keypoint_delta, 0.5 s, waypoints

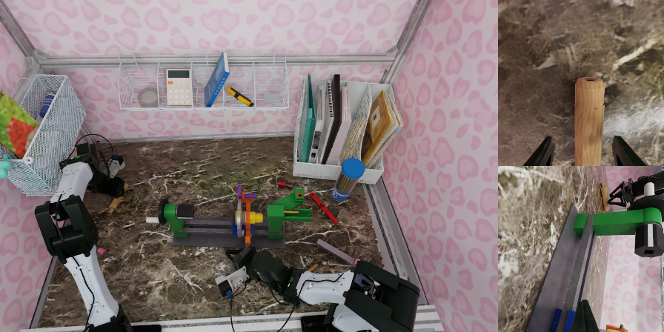R -61 883 293, -75 39 53, -21 -90 37, 0. L -493 942 541, 4 98 20, 97 1 -24, 52. Camera 979, 0 82 57, 100 0 0

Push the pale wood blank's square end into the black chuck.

R500500500500500500500499500 L502521503487501501518502493
